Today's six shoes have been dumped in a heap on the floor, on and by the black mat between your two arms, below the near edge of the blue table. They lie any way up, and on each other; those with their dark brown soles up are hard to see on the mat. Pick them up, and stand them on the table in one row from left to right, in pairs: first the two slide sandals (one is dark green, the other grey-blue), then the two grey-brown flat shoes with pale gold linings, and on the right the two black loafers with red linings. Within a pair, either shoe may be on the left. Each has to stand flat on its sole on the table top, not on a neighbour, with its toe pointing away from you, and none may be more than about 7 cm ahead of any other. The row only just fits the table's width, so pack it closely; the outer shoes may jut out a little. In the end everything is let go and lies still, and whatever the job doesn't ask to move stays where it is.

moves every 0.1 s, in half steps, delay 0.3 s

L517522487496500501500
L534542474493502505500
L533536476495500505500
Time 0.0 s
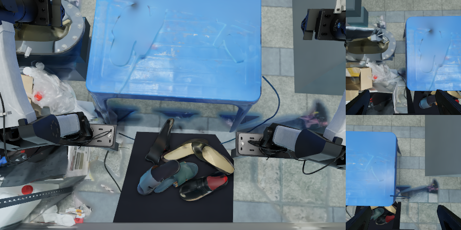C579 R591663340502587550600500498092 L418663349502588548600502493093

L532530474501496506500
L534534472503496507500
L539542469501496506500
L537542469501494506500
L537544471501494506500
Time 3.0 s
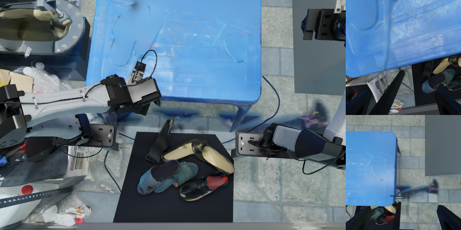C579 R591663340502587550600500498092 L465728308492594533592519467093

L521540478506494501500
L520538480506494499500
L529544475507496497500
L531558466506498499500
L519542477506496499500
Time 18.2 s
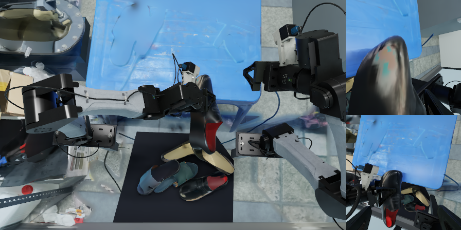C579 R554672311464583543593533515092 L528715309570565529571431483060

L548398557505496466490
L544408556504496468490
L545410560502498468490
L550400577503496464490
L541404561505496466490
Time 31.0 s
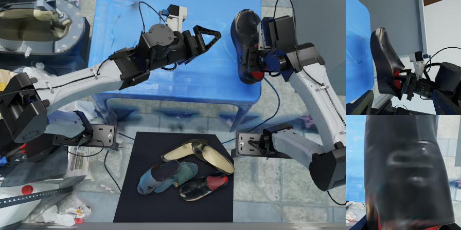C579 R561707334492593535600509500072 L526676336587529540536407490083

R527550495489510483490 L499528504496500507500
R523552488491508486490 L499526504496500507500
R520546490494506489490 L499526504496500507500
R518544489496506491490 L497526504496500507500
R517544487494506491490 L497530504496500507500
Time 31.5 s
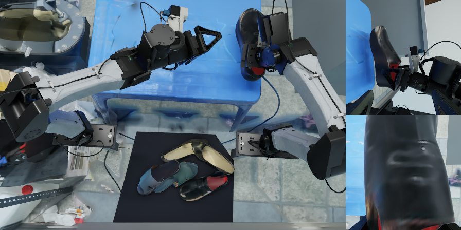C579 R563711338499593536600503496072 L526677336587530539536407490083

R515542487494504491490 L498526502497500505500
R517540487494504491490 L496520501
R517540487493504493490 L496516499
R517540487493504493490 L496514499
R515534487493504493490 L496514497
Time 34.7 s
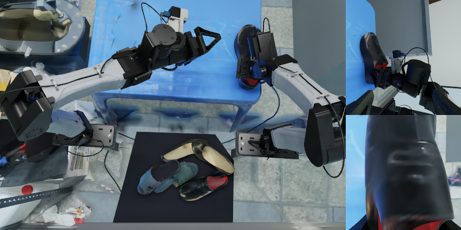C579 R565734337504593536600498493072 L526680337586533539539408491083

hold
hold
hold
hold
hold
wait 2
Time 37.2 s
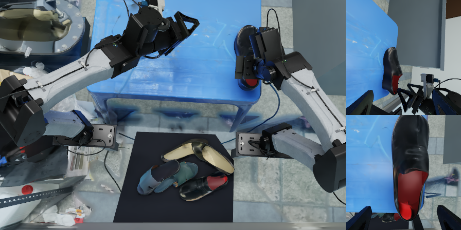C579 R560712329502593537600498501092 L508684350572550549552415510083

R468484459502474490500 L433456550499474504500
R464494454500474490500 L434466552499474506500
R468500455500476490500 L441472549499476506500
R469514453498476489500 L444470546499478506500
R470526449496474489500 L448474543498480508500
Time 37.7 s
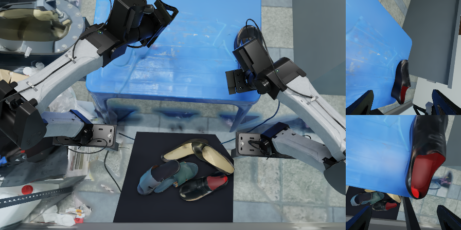C579 R552710317501594533596490526092 L492685359558560555556422528083

R476534448493476486500 L456470538503482507500
R483550445491478484500 L472468527505488503500
R481558443491476484500 L485470515506494501500
R481560445491476484500 L492472509506496499500
R480562447491476486500 L494472507506498499500
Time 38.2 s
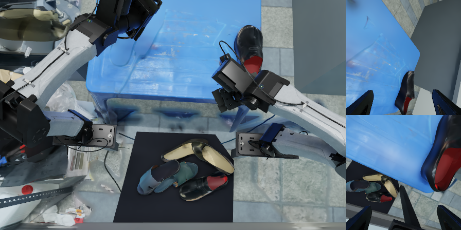C579 R544713307500595530589486544092 L484686364549566557556426537083

R483564445493476486500 L495474503506498499500
R483568442491474486500 L496478501
R494548460494484491500 L496478501
R496550458492484490500 L496480499
R493556452492480490500 L495482497504498499500
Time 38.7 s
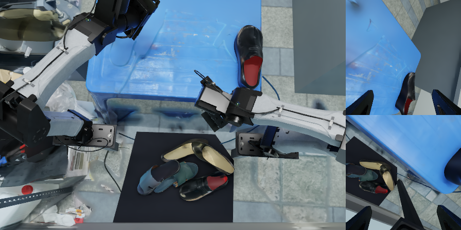C579 R537725296503597525576481562092 L483687365549566557557427537083

R492570439490476488500 L495484495
R501556453490482488500 L495484495
R505556454490484488500 L493486493502498498500
R504560450492480490500 L493488493
R506572440491476486500 L494488491
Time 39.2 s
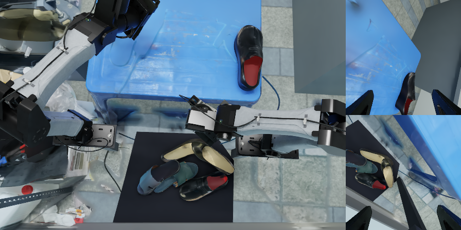C579 R534735287505597523564480574092 L483687365549566557557427537083

R512558451491482486500 L494488491
R515558454490482488500 L495482493
R516562450492478490500 L497480495
R522572443491474486500 L497480495
R526558454493480484500 L497480495
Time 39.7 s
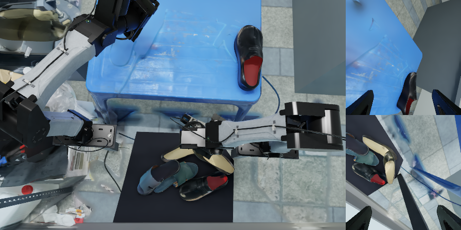C579 R531746278506598520552480583092 L482688364548567556557427538083

R525556456493482486500 L497480495
R522560451492478488500 L496482497
R528570444490474488500 L498492498
R531554459493482486500
R532552462493482486500
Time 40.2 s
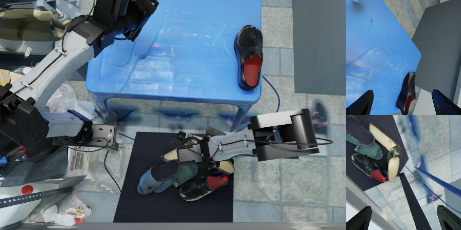C579 R531760267507598518534481592092 L482686363549565558556426536083

R525558456492478490500
R525568446490474490500
R526550460492480490500
R522548462492478490500
R512554453491476494500
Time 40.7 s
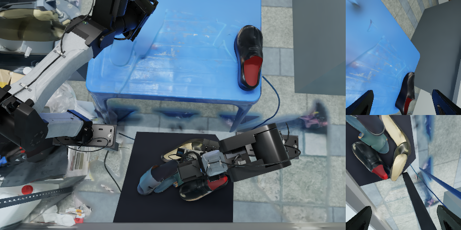C579 R533771259509598516520483596092 L482686363548565558556426537083

R515566446489470492500
R516548460491478492500
R518550463491478492500
R517558458489474494500
R522570451489470494500
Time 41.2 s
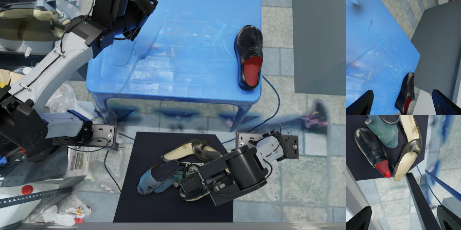C579 R536783251511598514505485599092 L482685363548565558556426537083

R523550466491476492500
R523550468491476492500
R519558465491474494500
R524572460489468494500
R526552473491474492500
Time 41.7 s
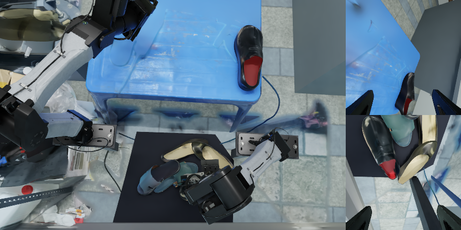C579 R538794243511599511491490599092 L482686363548565558556426537083

R527554477491474492500
R524562474491472494500
R528576471491468494500
R528552483493474493500
R524550493495482493500
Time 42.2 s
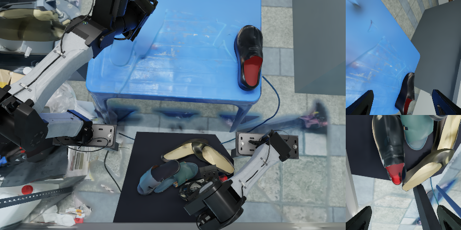C579 R540808237509599508475494597092 L482686363548565558556426537083

R517552495495486495500
R519558498495488495500
R522542500497488495500
R520534502497492495500
R516528501497492495500
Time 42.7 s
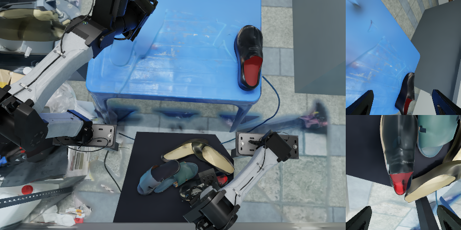C579 R542821234509599506465497594092 L482686363548565558556426537083

R516528503497494495500
R514524501497494495500
R516520501497496495500
R516518503499496496500
R518518504499496496500
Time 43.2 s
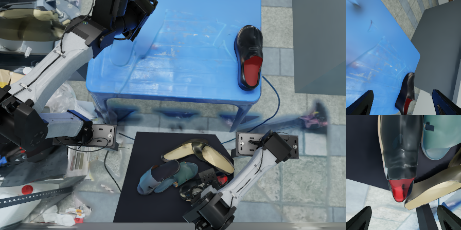C579 R543827234509599506464498593092 L482686363548565558556426537083

R516518503499496496500
R514514503499496496500
R514508503
R514504503
R514502503
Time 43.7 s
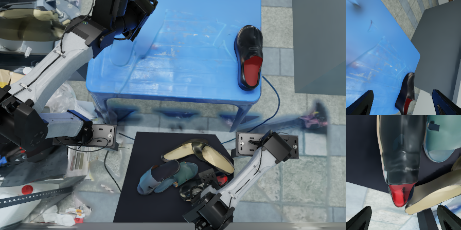C579 R544831234509599506463498593092 L482686363548565558556426537083

R514502503
R514502503
R511502504
R509500504
R505500503
R505498503
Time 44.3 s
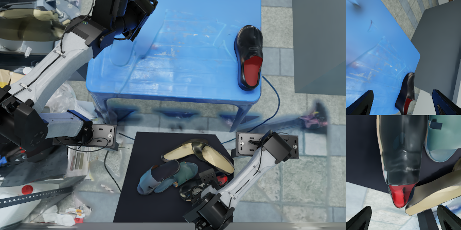C579 R545831234510599506462499593092 L482686363548565558556426537083

R505498503
R505498505
R503500505
R504500503
hold
hold
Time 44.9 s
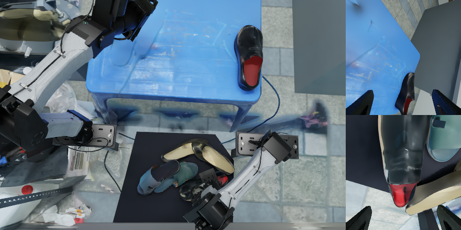C579 R545831234511599505462499592092 L482686363548565558556426537083

R502516502498502500500
R504532501
R502548500496502501500
R494554491495502505500
R489556485495502505500
R491554486495502503500
R489538485495502503500
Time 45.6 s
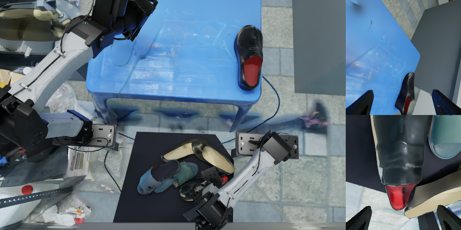C579 R548838236512599505462500592092 L482686363548565558556426537083

R489532485
R485530483497504504500
R487532483
R490526488
R492522490
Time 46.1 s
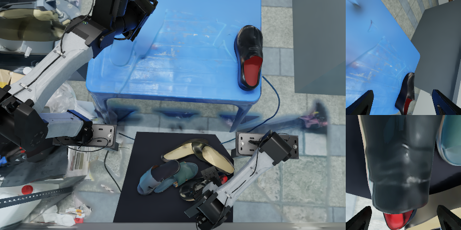C579 R548846236511599504461501592092 L482686363548565558556426537083

R490520490
R490520488
R490518488
R492518490
R491512492
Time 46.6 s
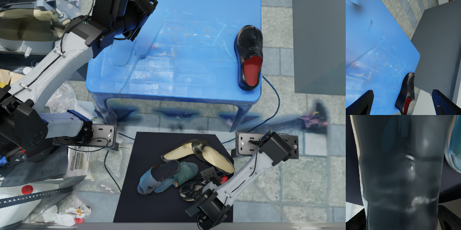C579 R548851236510599503461501592092 L482686363548565558556426537083

R492506490
R490502490
R490502490
R490502490
R490502490
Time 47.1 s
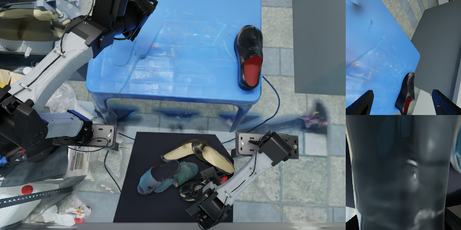C579 R548853236510599503461501592092 L482686363548565558556426537083

R492502490
R495500495
R496500497
hold
hold
R498500500500500502460
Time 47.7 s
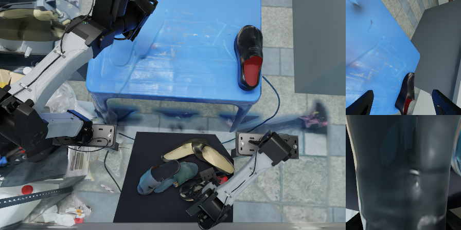C579 R547853235510599503463501593092 L482686363548565558556426537083

R498500500500498502460
R500500500500498500460
R502500502500498500460
R500500500500498500460
hold
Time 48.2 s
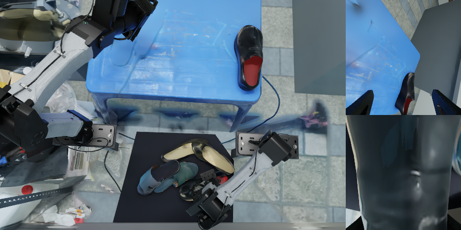C579 R547853235510599502463501593078 L482686363548565558556426537083

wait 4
R490460490498500502490
R481420482495500503490
R485386485
R475374481496502507490
R460370486498514508490
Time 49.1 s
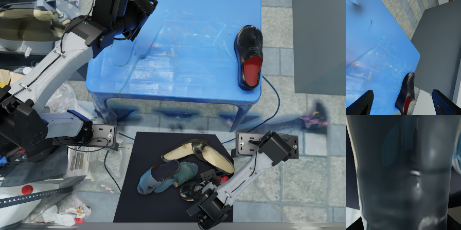C579 R549847236513599503462502593078 L482686363548565558556426537083

R450368494501524506490
R440362502503534507490
R434360511503540507490
R433360519504542509490
R432360525506540511490
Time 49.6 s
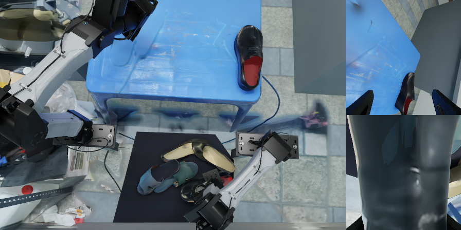C579 R546824235514599503468502595078 L482686363548565558556426537083

R432362531506540511490
R432364533505540513490
R433366537503540513490
R437366540503540513490
R438368543503540515490
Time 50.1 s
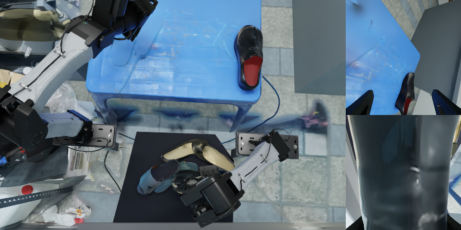C579 R537796240516599503492498600078 L482686363548565558556426537083

R440370543503538515490
R432370541503538517490
R424368542502538521490
R423368546502540521490
R423366548502540523490
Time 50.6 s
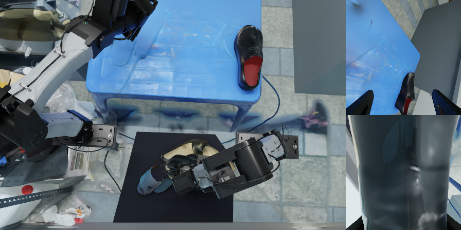C579 R531770249518598501516496599078 L482686363548565558556426537083

R434366556502540523490
R445368560502540521490
R449364569504540521490
R450362574503540523490
R455362583505542526490
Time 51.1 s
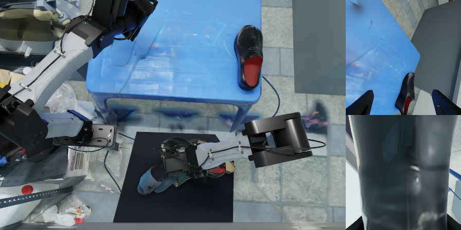C579 R525746259517599498540495592078 L482686363548565558556426537083

R461364590507542526490
R473370601507542524490
R480376608510542522490
R488384618510542522490
R495390624510542520490
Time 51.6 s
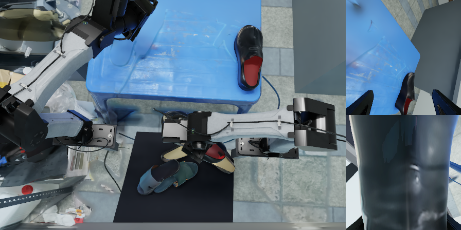C579 R523722274512599494564497577078 L482686363548565558556426537083

R499406614511536518490
R502420602511530517490
R504432593509526514490
R502450570508518510490
R504456572509520508490
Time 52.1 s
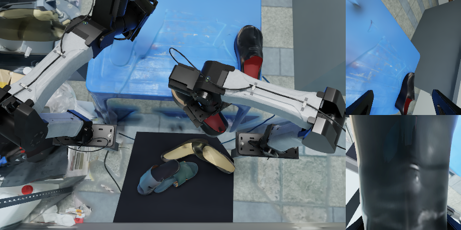C579 R524705295505600492584500554078 L482686363548565558556426537083

R509456577507524507490
R514450593508530510490
R508458573508522510490
R510462571508522510490
R513464576505524507490
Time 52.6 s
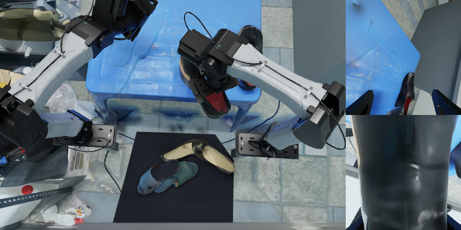C579 R527699309503600491592501538078 L482686363548565558556426537083

R517464589507530507490
R520470594507534507490
R520476592505536507490
R519480579505534507490
R514492570503534507490
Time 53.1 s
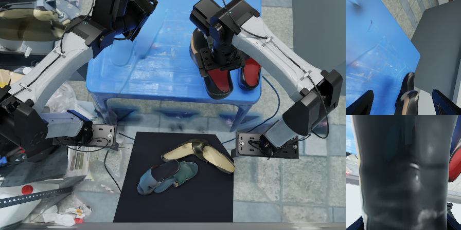C579 R530696324501599490598502521078 L482686363548565558556426537083

R512496562503534507490
R509498557503534507490
R506502540505524507490
R501502527509516506490
R496504518509510506490
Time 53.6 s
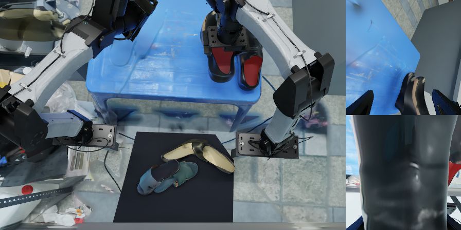C579 R535699336499599486600501502078 L482686363548565558556426537083

R501508506505508503490
R504508503504508503490
R503506505505508503490
R503502505505506503490
R503502505505506503490
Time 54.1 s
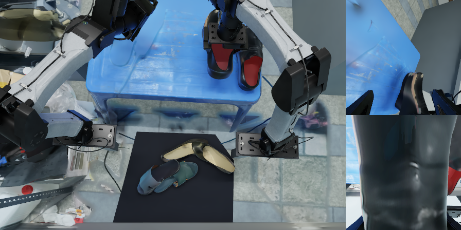C579 R534703339498599487600502497078 L482686363548565558556426537083

R503496505505506503490
R503492507507506504490
R503486507507506504490
R503484507507506504490
R503484505507506504490
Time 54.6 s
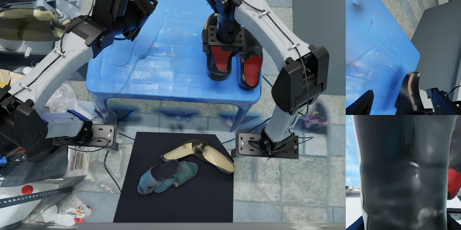C579 R534706339498599487600502497078 L482686363548565558556426537083

R503484505507506504490
R503484505505506503490
R504482503505504503490
R503484505505502503490
R504488503
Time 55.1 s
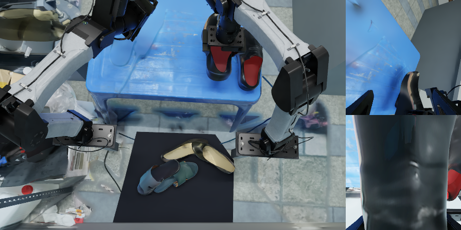C579 R534706339498599487600502496078 L482686363548565558556426537083

R502494502
hold
hold
hold
R498508502504500499490
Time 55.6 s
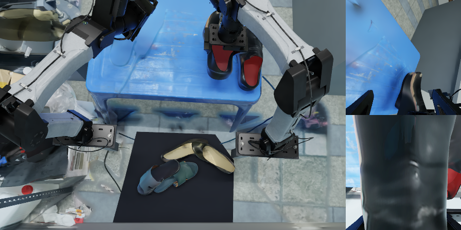C579 R535704339496599489600503495078 L482686363548565558556426537083

R496516501511500496490
R496534497513502495490
R500546492516502491490
R500556492510500490490
R504562493504500489490
R507566495502500490490
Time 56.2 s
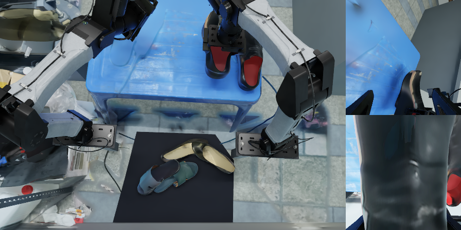C579 R533709341494600497600506493078 L482686363548565558556426537083

R507564495502500490490
R507550493500498490490
R506546493498498489490
R503544496500498492490
R503548496498498491490
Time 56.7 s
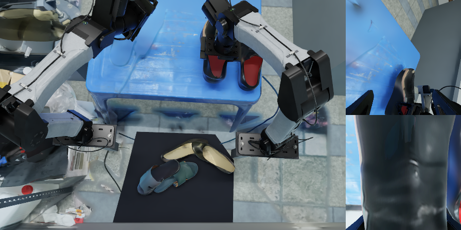C579 R533720340495600500600505493078 L482686363548565558556426537083

R506546493496498489490
R506540493496498489490
R506542493496498489490
R506542493496498489490
R506544493494498489490
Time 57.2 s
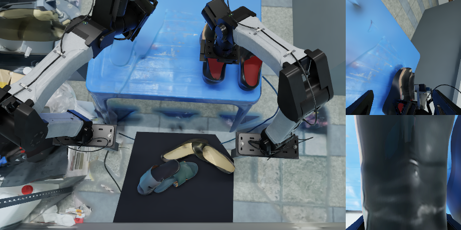C579 R533724340494600502600506493078 L482686363548565558556426537083

R506546491494498489490
R506542493494496489490
R506536491494496489490
R506530493496496489490
R506528493496496489490
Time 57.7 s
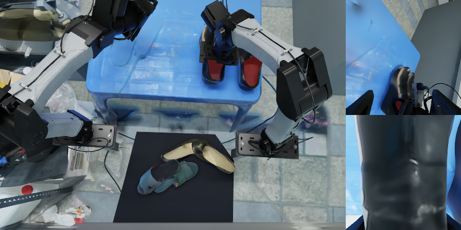C579 R533727340494600502600506493078 L482686363548565558556426537083

R506528493496496489490
R506528493496496489490
R504524493496498491490
R503514496
R502504500
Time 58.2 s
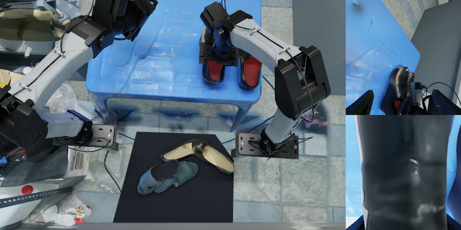C579 R533729340497600500600503493078 L482686363548565558556426537083

hold
hold
hold
hold
R500500500500500502516
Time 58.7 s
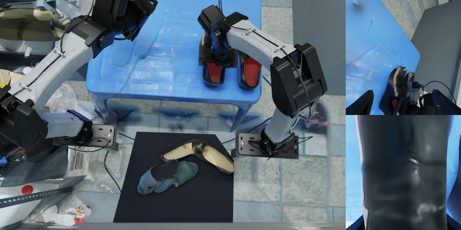C579 R534731339499600499600501494078 L482686363548565558556426537083

R500500500500500502516
R500500500500500500513
hold
hold
hold
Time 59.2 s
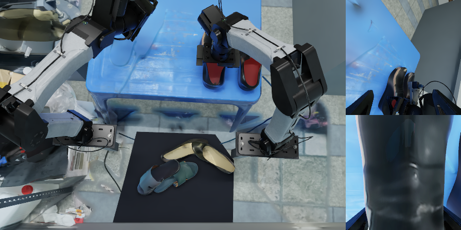C579 R534731340499600500600501494092 L482686363548565558556426537083

R495470505503500505500 L484494499498496502500
R492442511507500507500 L468490498496492501500
R485414522512500511500 L458480498496488499500
R483420523516500511500 L467474503500490498500
R487414516514498511500 L460476504496488499500
R493412503509496506500 L448482504494484501500
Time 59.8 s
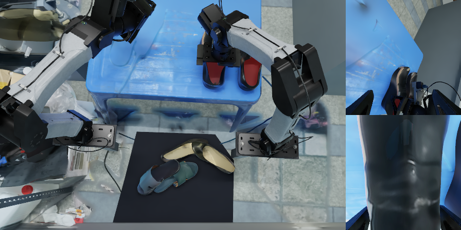C579 R534726340499600500600501494092 L478687362545569557556428541083

R491402502511496506500 L437476508494480501500
R490424478512490502500 L439468508496480501500
R495450446509482496500 L439468510498482502500
R498474420504478491500 L439470510497482504500
R508490432500484490500 L455470509500486502500
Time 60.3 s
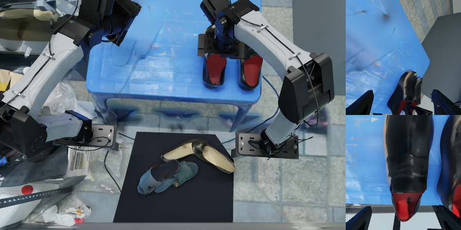C579 R533711341496600506600504495092 L467688361537576554554435553083

R510508431498486487500 L461468510502488500500
R507518426501484486500 L459470510502488502500
R504522411501482486500 L454472507499488504500
R503514435502488490500 L465472509504490503500
R504522442502490492500 L479472512508496502500
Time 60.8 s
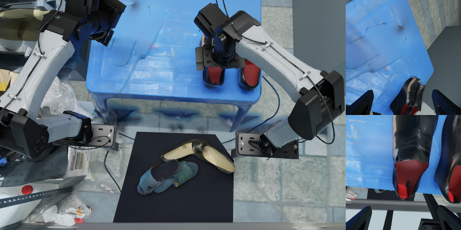C579 R531709324502600507599497512092 L456688360528581552550442564083

R501534437502488492500 L490474510508498502500
R499544424500486490500 L492474509508500502500
R501532445502490492500 L494474509508500502500
R502536451502492492500 L494476509508500502500
R500544449502490492500 L494476509508500502500
